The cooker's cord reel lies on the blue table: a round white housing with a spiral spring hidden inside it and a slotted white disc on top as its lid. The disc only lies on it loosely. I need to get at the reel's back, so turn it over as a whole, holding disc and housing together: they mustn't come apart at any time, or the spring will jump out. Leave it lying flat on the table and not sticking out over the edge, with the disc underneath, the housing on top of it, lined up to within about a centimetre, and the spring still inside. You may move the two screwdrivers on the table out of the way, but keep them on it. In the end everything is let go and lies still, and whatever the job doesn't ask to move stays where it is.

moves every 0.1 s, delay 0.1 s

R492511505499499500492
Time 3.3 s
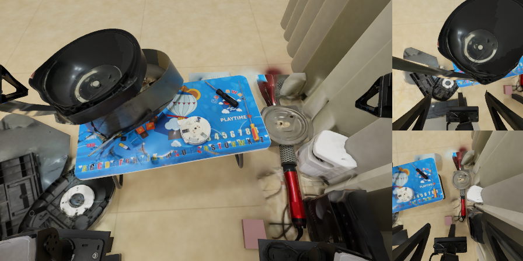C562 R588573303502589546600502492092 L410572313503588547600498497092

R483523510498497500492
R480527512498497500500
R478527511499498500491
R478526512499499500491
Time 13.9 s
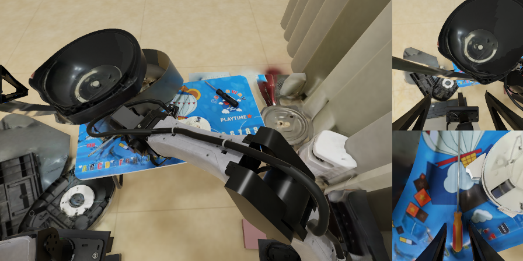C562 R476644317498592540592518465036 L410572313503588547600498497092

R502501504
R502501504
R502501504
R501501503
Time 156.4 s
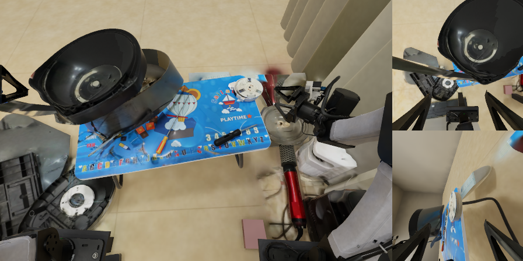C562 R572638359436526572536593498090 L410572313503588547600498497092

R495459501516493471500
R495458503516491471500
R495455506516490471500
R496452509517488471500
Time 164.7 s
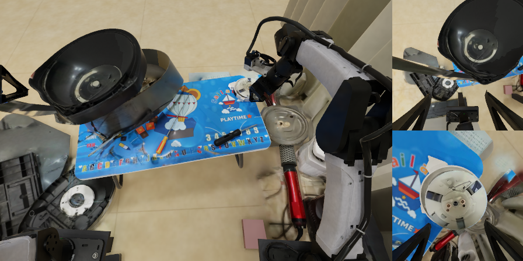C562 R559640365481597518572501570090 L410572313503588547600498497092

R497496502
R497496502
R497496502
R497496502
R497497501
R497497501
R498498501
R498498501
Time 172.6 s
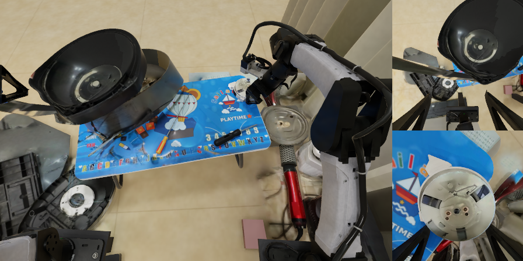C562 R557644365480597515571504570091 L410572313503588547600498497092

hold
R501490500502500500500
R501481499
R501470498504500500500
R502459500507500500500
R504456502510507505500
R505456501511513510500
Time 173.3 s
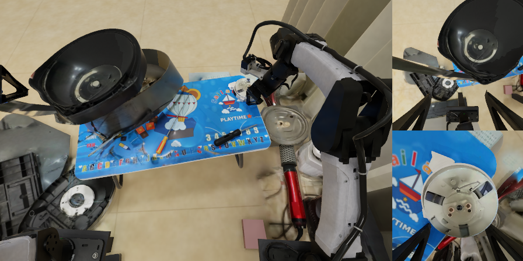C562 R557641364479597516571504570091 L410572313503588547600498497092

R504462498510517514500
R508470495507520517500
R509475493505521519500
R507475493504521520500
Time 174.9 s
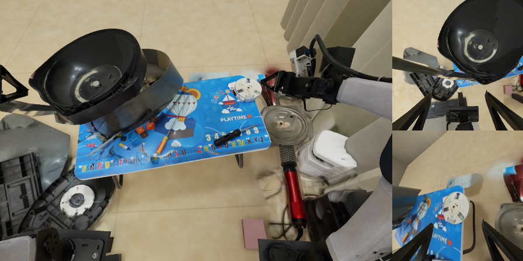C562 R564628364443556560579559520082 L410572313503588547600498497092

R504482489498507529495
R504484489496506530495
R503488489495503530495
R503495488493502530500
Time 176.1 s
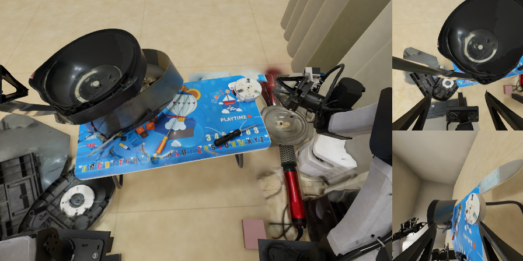C562 R567629362419503558513598513068 L410572313503588547600498497092

R500518497485491516500
R500517498487494511500
R500515499490497507500
R501510500495499504500
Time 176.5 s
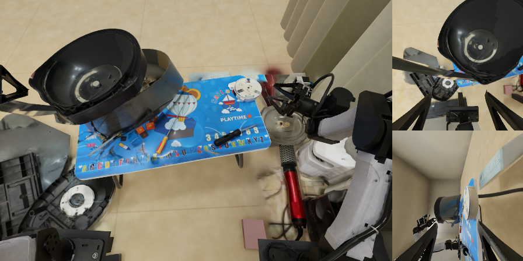C562 R566635362414499551500600503067 L410572313503588547600498497092

R501507501497500503500
R501507501
R500507502498500502500
R500507502
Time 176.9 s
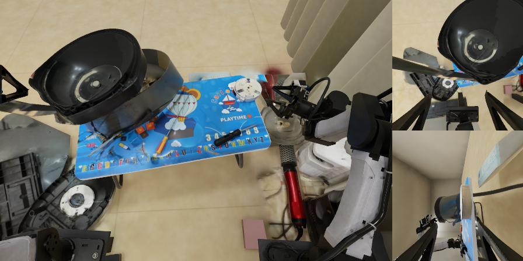C562 R566639362413498550497600499067 L410572313503588547600498497092

R500507502
R501504501
hold
R501498501
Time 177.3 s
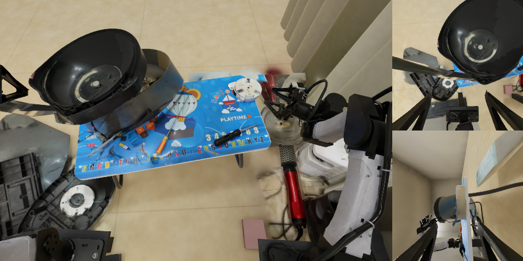C562 R566641362413498550496600498067 L410572313503588547600498497092

R501498501
R502498501
R502498501
R502498501
R501498501
R501498501
R501498501
R501499501
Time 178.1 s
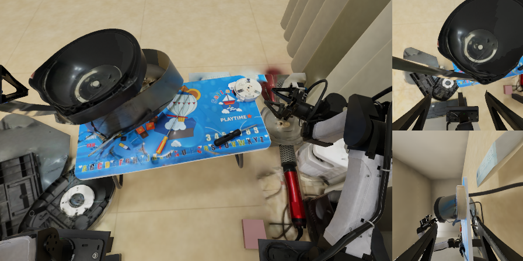C562 R566641362413498550496600498067 L410572313503588547600498497092

R501499501
R501499501
R502499501
R495500504
R490502507
R490502507
R487502508
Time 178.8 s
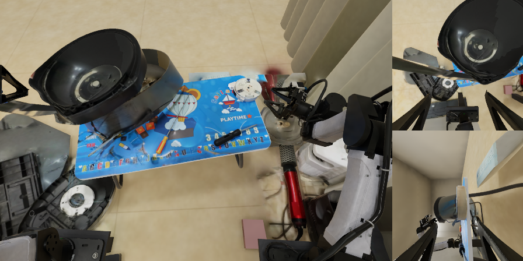C562 R565641363413497549496600499067 L410572313503588547600498497092

R487502509
R488502509499502499500
R490503507
R491501507501502499493
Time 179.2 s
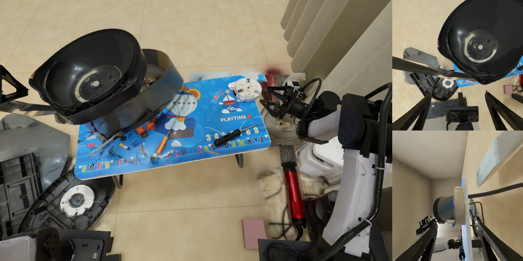C562 R562643364413499549496600496067 L410572313503588547600498497092

R491498507503502498493
R490499508502502499500
R489501507
R492500506
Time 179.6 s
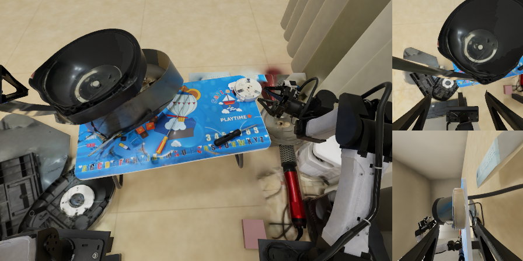C562 R560642366413498549497600497061 L410572313503588547600498497092

R494501504
R497501504
R497501503
R497500503
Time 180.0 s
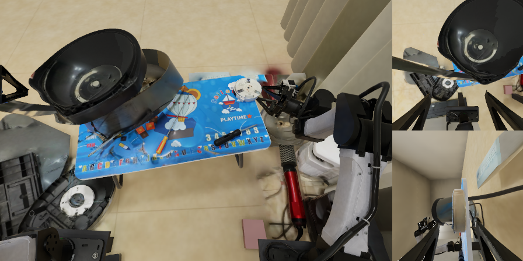C562 R559643366413498550497600497061 L410572313503588547600498497092

R497500503
R496500503
R496500503
R497500502
R496500502
R496500502
R496500502
R496500502
R494501504501501499492
R492502505501501499492
R493502505501501499495
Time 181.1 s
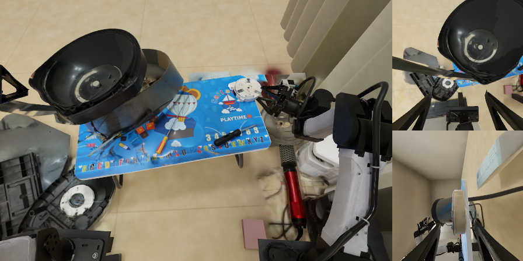C562 R558643367413499550497600498053 L410572313503588547600498497092

R493502505501501500489
R494503505500501500492
R495503505500501500495
R496501504
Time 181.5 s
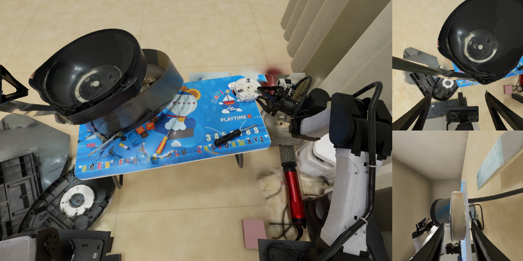C562 R556643368414498550497600499043 L410572313503588547600498497092

R498501503
R499501502
R499501501
hold
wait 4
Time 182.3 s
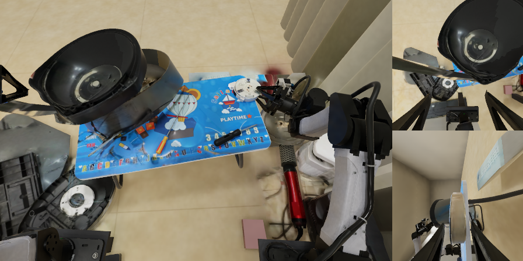C562 R556643369414498551497600499043 L410572313503588547600498497092

R499501501500500500495
R499501500500500500495
R499501500500499500495
R500501500499499500495
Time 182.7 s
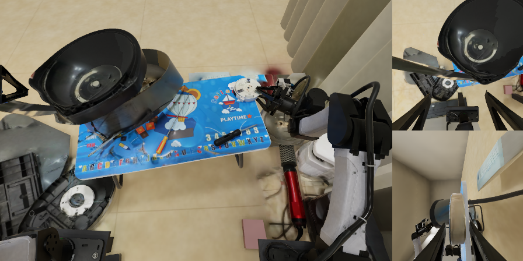C562 R556643369414498551497600499038 L410572313503588547600498497092

R499500500499499500495
R499500499500499500495
R500499499501499500495
R500499499501499500495
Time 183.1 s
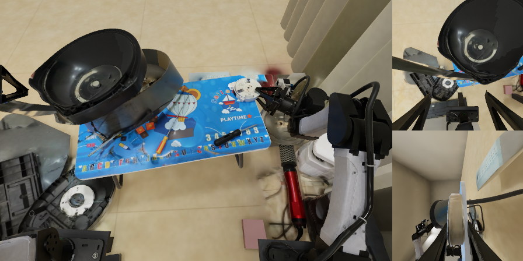C562 R556644369414499551497600497030 L410572313503588547600498497092

R500499499501499500495
R500499499501499500495
R499500498500499500495
R500501498500500500495
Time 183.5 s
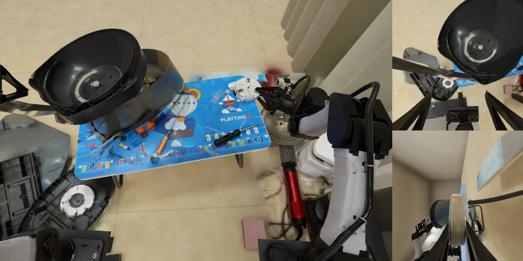C562 R556643369414498551497600499024 L410572313503588547600498497092

R500501499500500500495
R500500499500500500495
R499500498500500500508
R499501498
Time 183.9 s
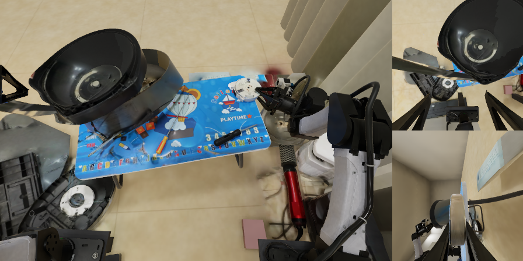C562 R556643369414498551497600499024 L410572313503588547600498497092

R499501498
R500500498
R499501498
R499501498
R500500498
R499500498
R499500498
R500501498
R500501498
R499500498
R499500498
R500501498500499500490
R500500498
R499500498
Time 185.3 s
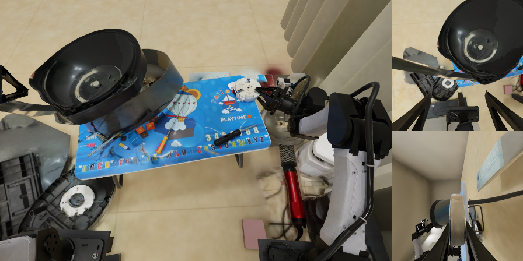C562 R556643369414498551497600498024 L410572313503588547600498497092

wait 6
R499483498
R499465498500500498490
R497459497500501496490
R495454497504501494490
R493455498509500491490
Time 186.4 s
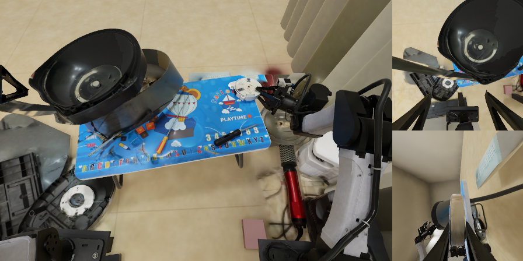C562 R555641368414503551497599490024 L410572313503588547600498497092

R493458499510501490490
R494460499512501489490
R494461499512501488490
R494461499512502488490
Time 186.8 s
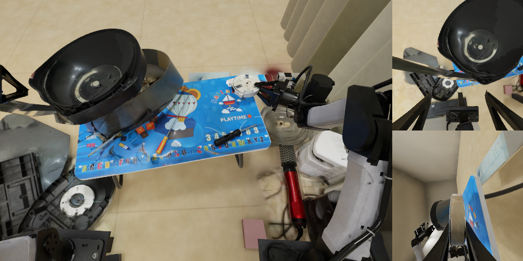C562 R552634367415511551506599489024 L410572313503588547600498497092

R494459498512502487490
R493458498512501487490
R493458498512501486490
R492457497512501486490
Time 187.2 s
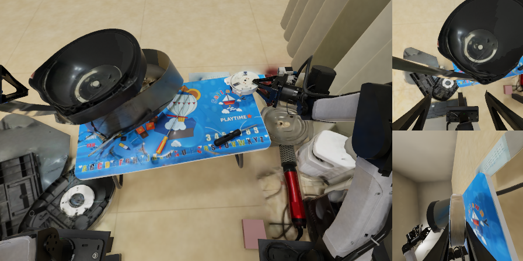C562 R550629366417520552516598489024 L410572313503588547600498497092

R492456498512501485490
R495461499532495476490
R499466502551489467490
R502472503564484460490
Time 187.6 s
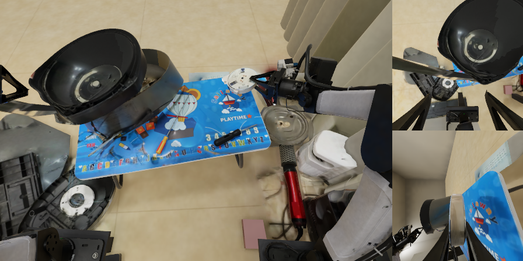C562 R547624365419527553535593506023 L410572313503588547600498497092

R502475501569481457490
R501475500572479455490
R501474500574478454490
R501474500574477453490
